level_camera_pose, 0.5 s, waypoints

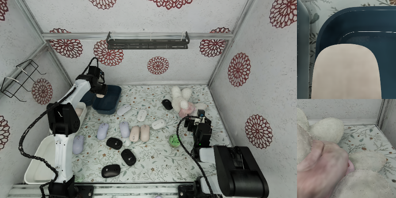R 281 673 422, 18 24 95, 98 -7 -17, 91. L -330 688 643, -4 88 48, 99 10 -10, 54. Camera 796, 0 77 64, 100 0 0
R570668355518524595598493483091 L418672411496588548599510490054

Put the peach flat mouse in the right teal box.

R570668356 L419686417489587548598518490042
